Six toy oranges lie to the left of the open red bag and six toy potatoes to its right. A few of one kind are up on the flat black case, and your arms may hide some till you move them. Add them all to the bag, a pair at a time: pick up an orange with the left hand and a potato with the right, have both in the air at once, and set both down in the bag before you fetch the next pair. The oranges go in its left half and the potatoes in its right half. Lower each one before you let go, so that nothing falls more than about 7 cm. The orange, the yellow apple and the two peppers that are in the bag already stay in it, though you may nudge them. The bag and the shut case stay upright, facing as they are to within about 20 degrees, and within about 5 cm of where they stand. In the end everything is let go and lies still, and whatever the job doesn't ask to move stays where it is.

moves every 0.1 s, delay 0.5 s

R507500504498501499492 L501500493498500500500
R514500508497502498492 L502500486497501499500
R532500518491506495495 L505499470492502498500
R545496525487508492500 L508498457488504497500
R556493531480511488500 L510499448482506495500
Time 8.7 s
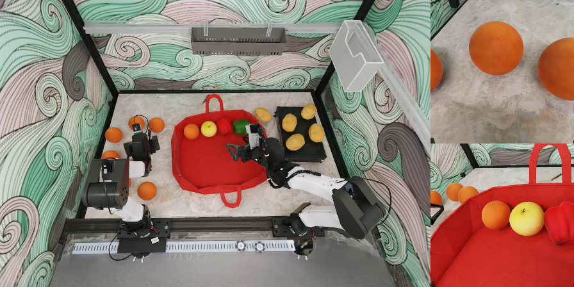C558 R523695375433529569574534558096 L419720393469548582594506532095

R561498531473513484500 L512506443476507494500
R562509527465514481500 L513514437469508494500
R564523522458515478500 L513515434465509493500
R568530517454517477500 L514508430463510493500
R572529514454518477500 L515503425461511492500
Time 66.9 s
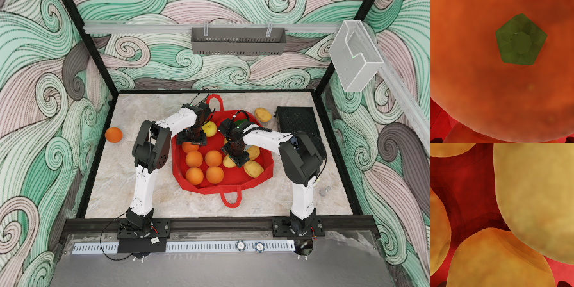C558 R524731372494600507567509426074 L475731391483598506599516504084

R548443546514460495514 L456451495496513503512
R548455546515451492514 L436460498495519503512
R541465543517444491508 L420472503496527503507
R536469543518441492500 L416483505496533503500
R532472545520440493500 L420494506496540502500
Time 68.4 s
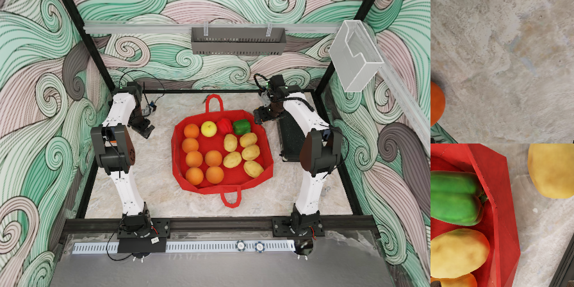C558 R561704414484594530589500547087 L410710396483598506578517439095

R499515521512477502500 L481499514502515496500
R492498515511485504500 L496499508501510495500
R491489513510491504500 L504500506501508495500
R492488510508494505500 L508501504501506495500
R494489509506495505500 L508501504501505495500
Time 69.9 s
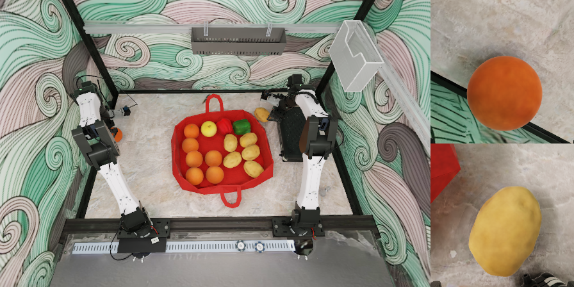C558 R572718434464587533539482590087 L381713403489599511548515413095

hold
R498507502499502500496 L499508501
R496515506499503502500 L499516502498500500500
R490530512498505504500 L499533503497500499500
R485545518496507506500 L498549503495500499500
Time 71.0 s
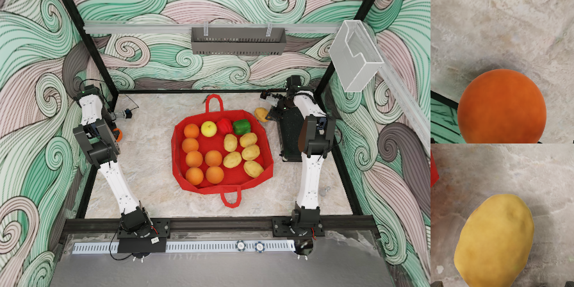C558 R571727438463586534544485588085 L381724404492599506548509413095

R498507504500502500460 L499507499500500501460
R498507502499502500460 L500507497499500501460
R498508501499502500460 L499507497499500501460
R498508501499501500460 L499507497499500501460
R499502502 L499500497
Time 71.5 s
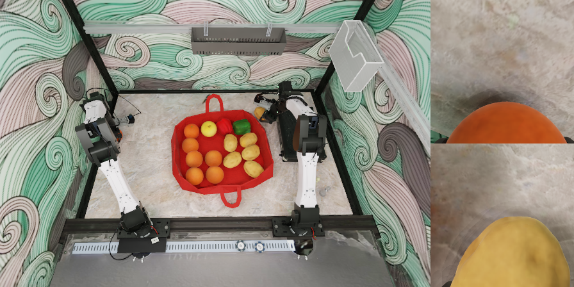C558 R566733442461586534545485588063 L380731405491599507548511413074

R500496502 L499492497
R502481503 L509477496
R504466503 L519463496
R503449496497503499490 L539453493500498500490
R501442486495505498490 L557443494501495501490
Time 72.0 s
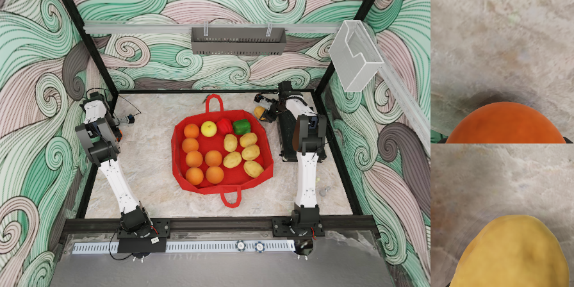C558 R566733442461585535546485588062 L380731405491599507548511413074

R496447467490510497490 L570439492503491500490
R490445455488513497490 L575444488502488499490
R483445442488516496490 L574455482500484498490
R479444437490519496490 L572462480499481498490
R480456434491521495490 L571466480498479497490
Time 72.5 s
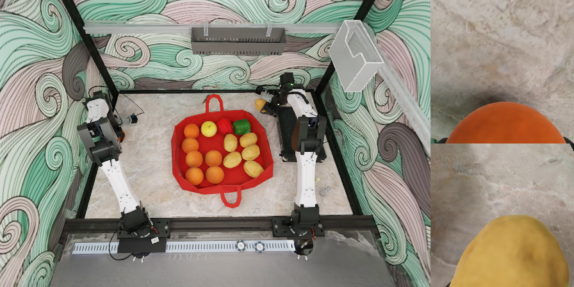C558 R566720447462584538547482586062 L389726405492600505547508412074

R482467438492523495490 L570466480499478497490
R487481447492522495490 L561467483500479497490
R492488456494521495490 L553465487502480498490
R498491469496517496490 L537467491504483498490
R502491476497513497490 L525471492504486498490
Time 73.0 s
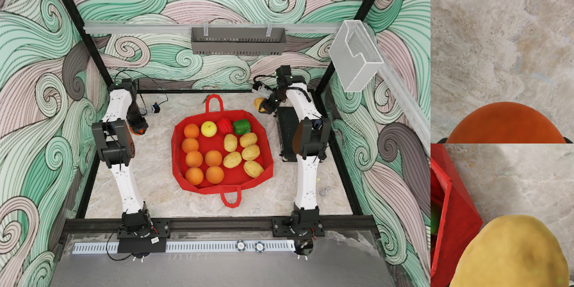C558 R558704428471590531560492579062 L421712404494600505555507417073

R505488486500509498490 L512476493503489499490
R506488489501506498490 L505477495504492499490
R505488490501503498490 L501477498504495499490
R504487491 L499478498504496499490
R503487492 L500478499504497499490
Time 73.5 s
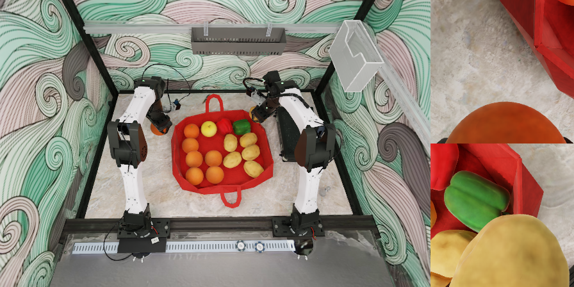C558 R551702413481594527575496566062 L443709400495600501568504426073

R504487492 L500479499504497499490
R503488493 L500481499504498499490
R502493495 L500486498503499499490
R501499497 L500493499
R500504499
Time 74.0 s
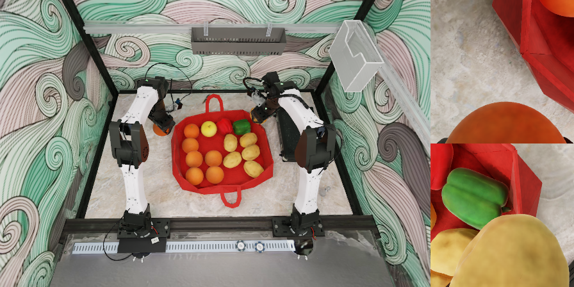C558 R552702412483595527578496563062 L444707399495600500571503430073

R500504499 L500503501
R500503501 L500503501
R500503501 L500503501
R500502501 L500503501
R500502501 L500503501
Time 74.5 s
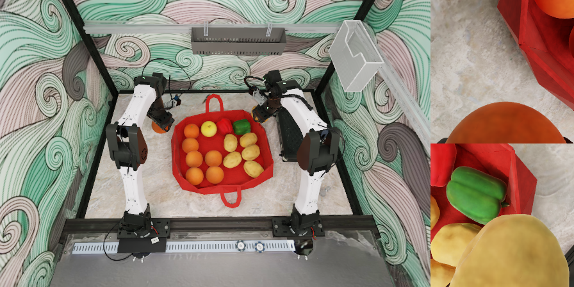C558 R553698410484594529578494563062 L444702399496600504573505432073

R500502501 L500503501
R500502501 L500503501
R500502501 L500503501
R499502501 L500503501
R500502501 L500503501
R500502501 L500503501
R500502501 L500503500
R500502501 L500503500
R500502501 L500502500
L500502499
R496502492499502500490 L508500499499499500490
R492502484499503500490 L516497498500498500490
R482504461496510498490 L537494496500493499490
R474497444497516497490 L558490493500488498490
R468492430497524496490 L574495490500482497490
R468492427497531496490 L580503487499477496490
R472503427494536495490 L577516486498477497490
R477514425491540493490 L574525488498478498490
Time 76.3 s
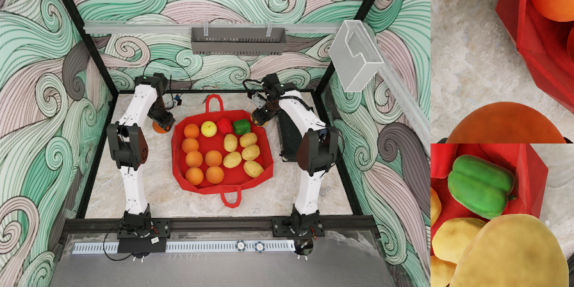C558 R551704405487597522579497561062 L448702399497600504574505432073

R481524428492536493490 L565535491499483499490
R483528430494532494490 L559541494501487499490
R490531448499524496490 L540545500502490499490
R492533467503518499490 L524548503503492499490
R496531489506513501490 L510546504502494500490
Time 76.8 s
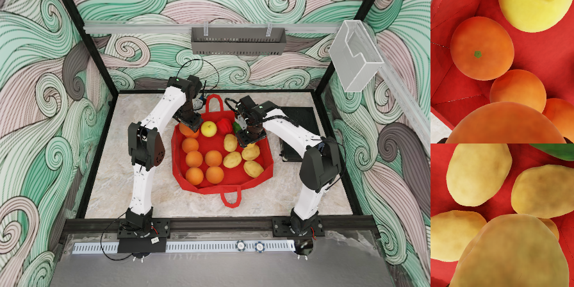C558 R533709371500599512593496537062 L484706394499600503584502445073

R497528502507509503490 L503541507502495500490
R496519508507506503490 L502529508503496499490
R497513509506503502490 L502520508504497499490
R498506508505502500514 L501511506503498500514
R500503506504501499514 L500506505502498500512
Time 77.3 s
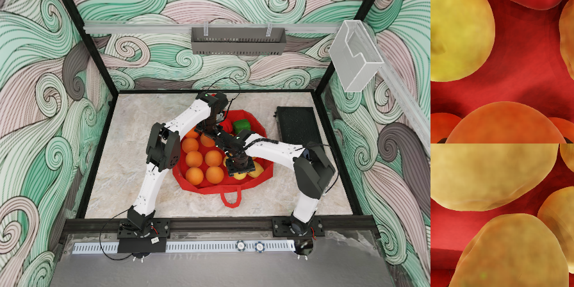C558 R530725350510599503598490519062 L497722391499600501587502451073

R502501504503501498512 L499504503501498501510
R504500502502501498500 L498504502
R505500501502501497500 L498504501
R505500501501501497500 L498504501
R505500500 L498503501
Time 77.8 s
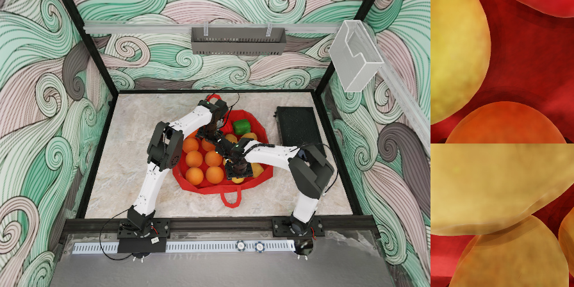C558 R528730352505600507599494514073 L498729392500600503588502452085

R504500500 L499503501
R503501499 L499502501
R502501499
hold
hold
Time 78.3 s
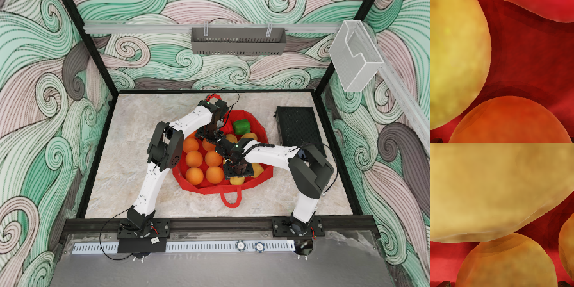C558 R528730353506599509599493514074 L498730392500600503588502453085

hold
R501492499 L499491500
R500485499 L499483500
R501463500 L497460498
R500441502 L494440496
R515426505503500503500 L476428486501500500500
R533420505504500504500 L458424475501500500500
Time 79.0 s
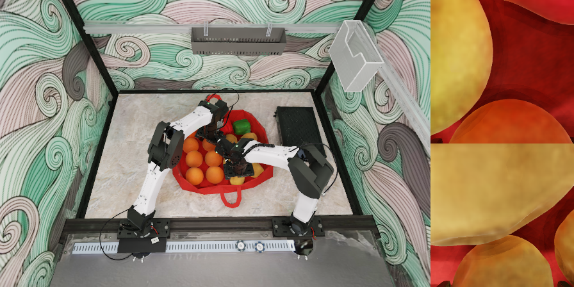C558 R528730353507599509599492513074 L498730393500600503589502454085

R557429504505500505500 L438429464503500498500
R569439507506499507500 L429433462507501495500
R575453507508497509500 L426447460510503493500
R575465505509494510500 L430459464513504491500
R565479503507492509522 L441473470513505491512
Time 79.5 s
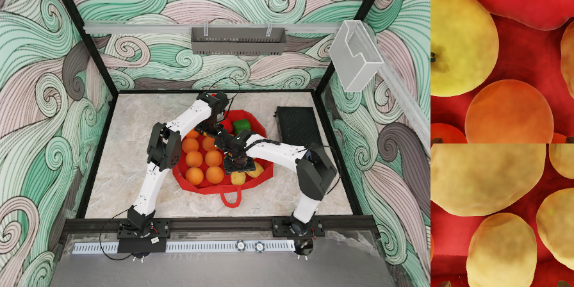C558 R530713354506599510599493513074 L496715392501600505589502454085

R553485504507490508522 L451480475512506492512
R533491504505489507513 L469487484510507493507
R519494503505489506500 L482491489507507494500
R504494503504489505500 L495493495505507495500
R497493502505491505500 L502493499504506496500
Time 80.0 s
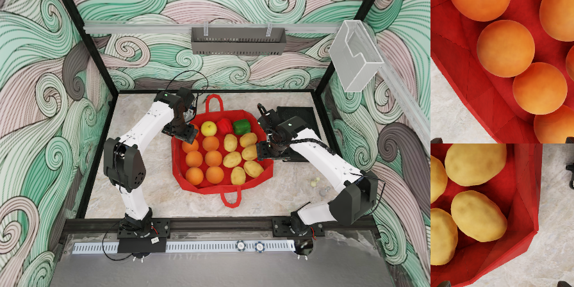C558 R562695358498598520600501503083 L464696375504599513591502459089

R495492503505494504500 L505493499504506496500
R495492503505496504500 L505493499504504496500
R496492504505497504500 L504493498504504496500
R496492504505497504500 L504493498503503496500
R497493504505498503500 L503493498503503497500
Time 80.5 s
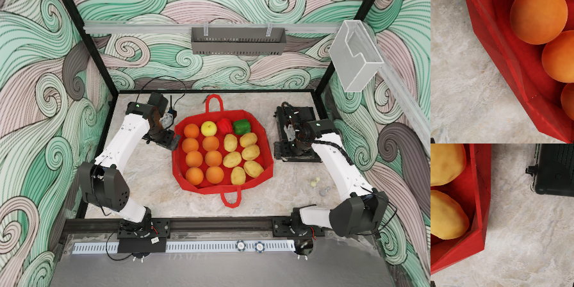C558 R573695358494598520599504510095 L453695371507598518590501457095

R498495504504499502500 L502495500502502498500
R498497504 L501498500
R499499503
hold
hold
